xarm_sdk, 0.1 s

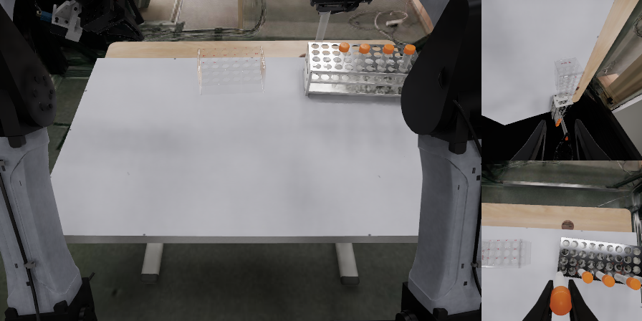R 545 -155 208, 55 3 -83, 5 -100 0, 20. L 484 192 211, 29 -45 -84, 95 8 29, 35. Camera -60 9 559, 59 0 -81, 0 -100 0
right.set_servo_cartesian([545.4, -155.0, 208.1, -179.9, -33.5, 2.8])
right.set_gripper_position(176)
left.set_servo_cartesian([483.7, 192.1, 211.2, 161.2, 27.2, 86.2])
left.set_gripper_position(314)

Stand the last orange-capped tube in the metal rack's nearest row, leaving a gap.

right.set_gripper_position(0)
left.set_servo_cartesian([486.0, 196.7, 202.2, 162.3, 26.9, 87.2])
left.set_gripper_position(320)
